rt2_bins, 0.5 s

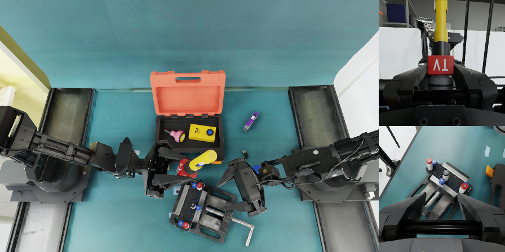R -96 -93 173, -21 72 -66, 95 30 3, 55. L -45 5 274, -11 -94 32, -99 12 3, 40. Camera -202 -7 873, 42 1 -91, 0 -100 -2

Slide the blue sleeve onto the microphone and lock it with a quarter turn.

0 154 94 105 60 110 131 69 128 128 128 128 128 128 255
